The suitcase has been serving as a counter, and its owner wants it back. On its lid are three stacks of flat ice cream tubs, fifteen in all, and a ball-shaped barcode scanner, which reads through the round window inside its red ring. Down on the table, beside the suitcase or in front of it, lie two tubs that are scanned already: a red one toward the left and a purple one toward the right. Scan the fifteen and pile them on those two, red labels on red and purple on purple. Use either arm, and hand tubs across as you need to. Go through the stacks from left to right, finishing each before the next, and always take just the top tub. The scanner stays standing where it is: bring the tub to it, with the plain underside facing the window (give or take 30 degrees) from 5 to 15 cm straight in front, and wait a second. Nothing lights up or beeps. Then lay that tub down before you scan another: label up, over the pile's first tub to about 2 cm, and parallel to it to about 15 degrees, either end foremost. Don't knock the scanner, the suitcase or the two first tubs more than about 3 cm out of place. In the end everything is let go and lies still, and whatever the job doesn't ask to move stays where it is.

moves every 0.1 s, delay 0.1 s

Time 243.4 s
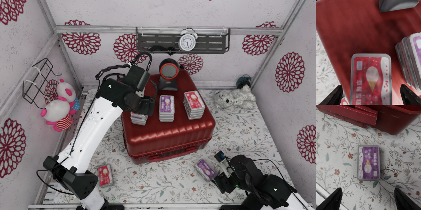C551 R570698317465581547580500560080 L489645365512585552598500478087

L500503502
L500503501
L500503501
L501503501
L501501501
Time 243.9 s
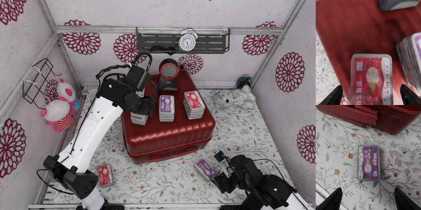C551 R570698317465581547580500560080 L489646366512585552598500478087

L501500502
hold
hold
hold
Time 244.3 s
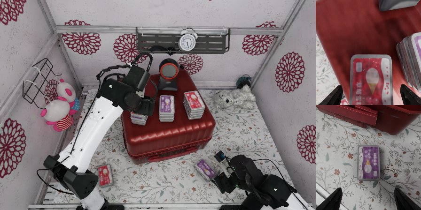C551 R570698317465581547580500560080 L490646366512585552597500477087

hold
hold
L500501500500500500463
L500501500500500500463
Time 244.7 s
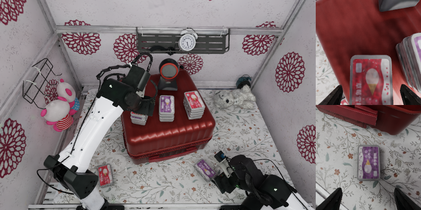C551 R570698317465581547580500560080 L490646366512585552597500477079

L500500499500500500480
L499500499500500500491
L499500499500500500491
L499500499500500500491
L497498496498499501490
L495496493496499502490
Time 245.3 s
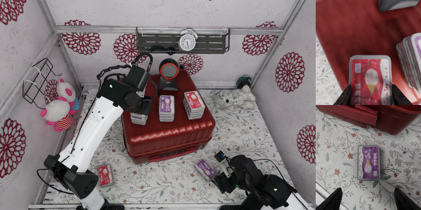C551 R570698317465581547580500560080 L490646366512585552597500477059

L498482496501503504490
L501469500506506506490
L514452515523513509490
L524441528537518511490
